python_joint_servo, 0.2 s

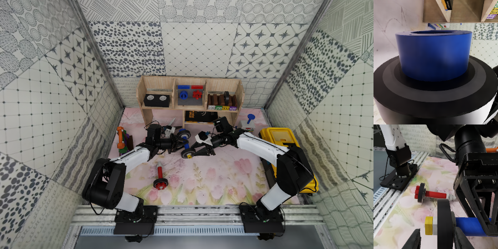R joints 31 95 66 -26 -62 -51, 248 23 206, -24 89 -38, 97 25 -1, 39. L joints -17 83 42 9 53 -62, 309 70 176, 23 -92 -32, 7 -31 95, 24. Camera -122 72 881, 62 -1 -78, 0 -100 1
right.servo_j([0.542, 1.651, 1.160, -0.451, -1.080, -0.887])
right.gripper.move(0.039)
left.servo_j([-0.297, 1.452, 0.727, 0.159, 0.933, -1.077])
left.gripper.move(0.024)

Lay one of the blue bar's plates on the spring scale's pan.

right.servo_j([0.541, 1.671, 1.163, -0.429, -1.052, -0.885])
right.gripper.move(0.038)
left.gripper.move(0.000)
